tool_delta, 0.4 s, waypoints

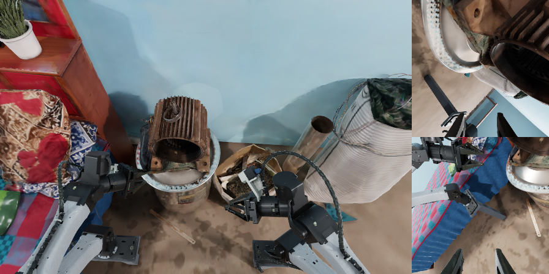R 86 736 215, -89 43 14, 43 70 58, 36. L -202 814 336, 65 64 42, 22 -68 70, 35. Camera 1373, 1 85 52, 100 -1 0

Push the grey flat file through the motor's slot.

R500500500500500500500 L476430563552510493501
